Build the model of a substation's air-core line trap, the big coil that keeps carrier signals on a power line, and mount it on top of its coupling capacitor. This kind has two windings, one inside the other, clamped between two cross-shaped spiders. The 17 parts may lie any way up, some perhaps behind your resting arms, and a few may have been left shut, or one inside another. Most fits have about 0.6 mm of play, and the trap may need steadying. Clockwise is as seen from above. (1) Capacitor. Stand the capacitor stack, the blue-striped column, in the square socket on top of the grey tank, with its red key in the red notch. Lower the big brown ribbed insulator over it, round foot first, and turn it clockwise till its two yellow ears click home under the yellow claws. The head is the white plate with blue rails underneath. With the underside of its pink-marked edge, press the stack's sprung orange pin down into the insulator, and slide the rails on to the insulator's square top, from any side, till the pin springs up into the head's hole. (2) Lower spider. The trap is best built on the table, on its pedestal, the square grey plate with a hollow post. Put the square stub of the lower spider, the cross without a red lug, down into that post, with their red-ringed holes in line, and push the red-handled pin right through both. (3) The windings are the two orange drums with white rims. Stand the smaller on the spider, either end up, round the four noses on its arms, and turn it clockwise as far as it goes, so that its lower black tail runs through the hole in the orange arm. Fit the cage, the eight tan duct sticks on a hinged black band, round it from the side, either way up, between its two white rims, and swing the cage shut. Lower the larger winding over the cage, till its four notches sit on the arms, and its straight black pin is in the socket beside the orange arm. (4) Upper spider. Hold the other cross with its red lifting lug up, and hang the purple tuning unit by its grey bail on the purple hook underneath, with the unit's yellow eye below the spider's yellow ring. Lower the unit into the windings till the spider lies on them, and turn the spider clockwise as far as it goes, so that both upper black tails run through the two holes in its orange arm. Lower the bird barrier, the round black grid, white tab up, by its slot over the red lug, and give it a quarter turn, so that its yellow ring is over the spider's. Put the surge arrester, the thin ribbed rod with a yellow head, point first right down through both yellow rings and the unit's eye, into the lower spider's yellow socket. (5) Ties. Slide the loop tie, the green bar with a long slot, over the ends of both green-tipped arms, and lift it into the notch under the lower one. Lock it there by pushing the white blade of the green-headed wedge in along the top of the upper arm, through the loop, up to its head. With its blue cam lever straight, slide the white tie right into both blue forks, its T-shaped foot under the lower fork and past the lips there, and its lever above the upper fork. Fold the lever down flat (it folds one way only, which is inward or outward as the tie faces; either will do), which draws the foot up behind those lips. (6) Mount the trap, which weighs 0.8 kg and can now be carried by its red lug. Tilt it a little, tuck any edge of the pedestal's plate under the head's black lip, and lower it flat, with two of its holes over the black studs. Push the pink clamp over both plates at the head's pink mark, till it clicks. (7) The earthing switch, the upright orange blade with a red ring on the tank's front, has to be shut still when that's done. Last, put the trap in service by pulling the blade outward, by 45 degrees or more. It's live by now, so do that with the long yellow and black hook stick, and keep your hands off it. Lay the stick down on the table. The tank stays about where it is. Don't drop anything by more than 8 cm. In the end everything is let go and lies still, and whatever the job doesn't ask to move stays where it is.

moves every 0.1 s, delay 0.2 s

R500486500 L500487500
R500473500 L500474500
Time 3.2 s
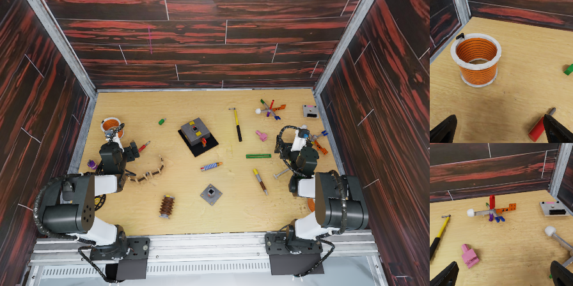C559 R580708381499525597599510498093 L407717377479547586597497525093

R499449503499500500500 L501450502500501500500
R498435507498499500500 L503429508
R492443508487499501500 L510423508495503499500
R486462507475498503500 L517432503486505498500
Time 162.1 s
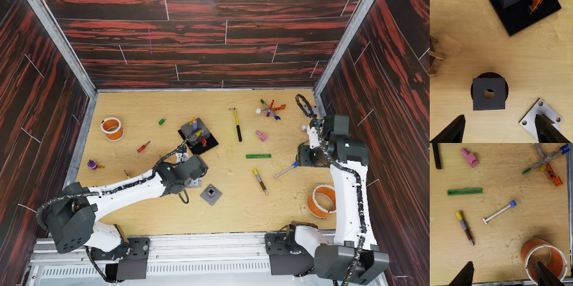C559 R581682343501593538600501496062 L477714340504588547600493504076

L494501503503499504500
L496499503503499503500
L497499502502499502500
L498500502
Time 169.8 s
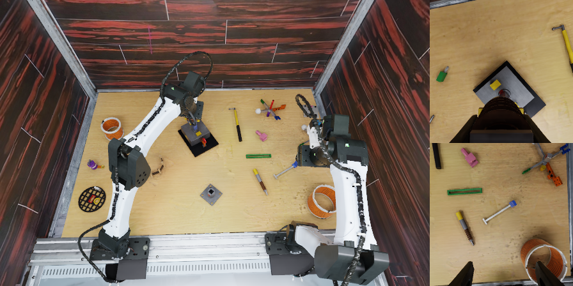C559 R581682343501593538600501496062 L481695401505589546599502484049

L506483503504501496490
L505483503504501496490
L505483503504501496490
L506483503504501496490
L506483503504500495490
L505483503504500495490
L506483503504500495490
L506483502504500496490
L506483503504500495490
L505483503504500495490
L506483503504500495490
L506483503504500496490
L505483503504500495490
L505483503504500495490
L506483502504500495490
L506483503504500496490
L506483503504500495490
L506483503504500495490
L505483503504500495490
L505483503504500495490
L506483502504500496490
L506483503504500495490
L505483503504500495490
L505483503504500495490
L506483503504500495490
L506483503504500496490
L506483503504500495490
L505483503504500495490
L506483503504500495490
L506483503504500495490
L505483503504500495490
L506483503504500496490
L506483503504500495490
L505483503504500495490
L506483503504500495490
L506483503504500496490
L506483503504500496490
L505483503504500495490
L505483503504500495490
L506483503504500495490
L506483503504500495490
L506483503504500495490
L505483503504500496490
L506483503504500495490
L505483503504500496490
L505483503504500496490
L505483503504500496490
L505483503504500496490
L505483503504500496490
L505484502504501496490
L504487501503500497490
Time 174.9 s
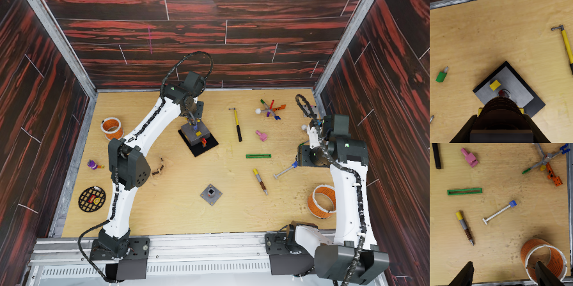C559 R581682343501593538600501496062 L481695401506589546599502484049

L502490500502500498490
L502490500
L502490500
L501491500
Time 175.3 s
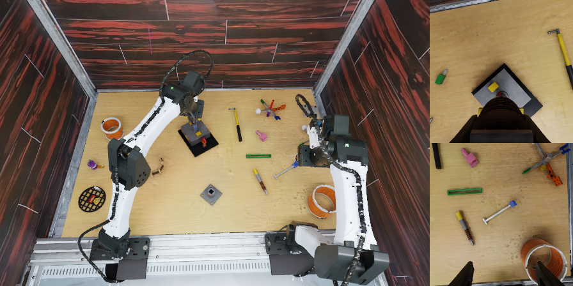C559 R581682343501593538600501496062 L481694402507588547599501484049

L501494499
L500496498
L500496498
L500496498
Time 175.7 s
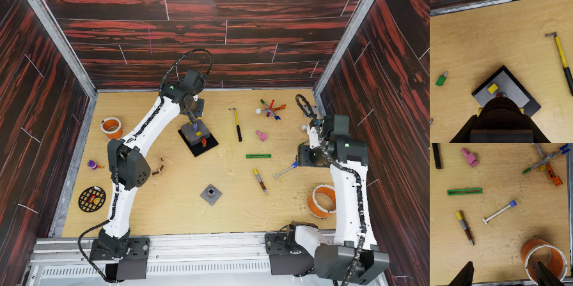C559 R581682343501593538600501496062 L482692402508587548599500484049

L500496498
L500496498
L500496498
L500496498
L502498497
L503501496501501499490
L503503496
L502505497
L502504499
L502503500
L502504499
